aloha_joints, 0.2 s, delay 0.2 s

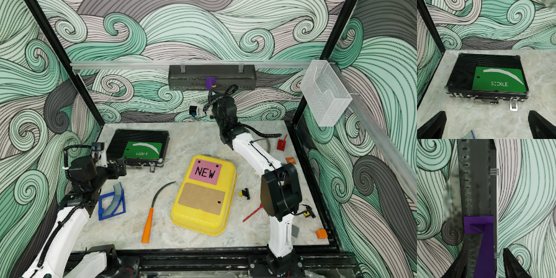R joints 24 112 98 12 9 -89, 569 -72 366, 96 27 -3, 3 -1 100, 38. L joints 6 53 39 -10 5 2, 338 324 228, 91 1 -42, 0 -100 -1, 91. Camera -126 -55 908, 64 0 -77, -1 -100 0
[0.109, 0.933, 0.688, -0.176, 0.084, 0.044, 1.00, 0.417, 1.951, 1.717, 0.208, 0.150, -1.557, 0.41]

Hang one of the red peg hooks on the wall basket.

[0.109, 0.933, 0.688, -0.176, 0.084, 0.044, 1.00, 0.347, 1.698, 1.432, 0.186, 0.090, -1.475, 0.42]
